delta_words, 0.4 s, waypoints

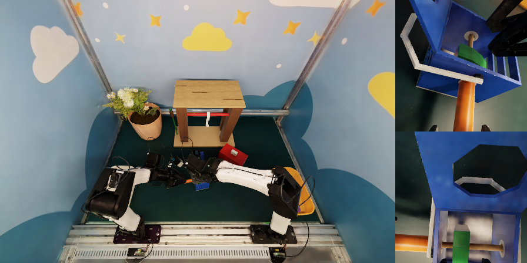R 27 779 356, -12 91 39, 96 1 29, 28. L -59 819 348, 88 47 6, 30 -46 -84, 32. Camera 884, 2 77 64, 100 -2 0

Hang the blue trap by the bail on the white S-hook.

R right 37 up 21 near 30 tipaway 7 tipleft 1 open 33 L left 7 up 32 away 54 tipaway 21 cw 1 tipright 1 close 25
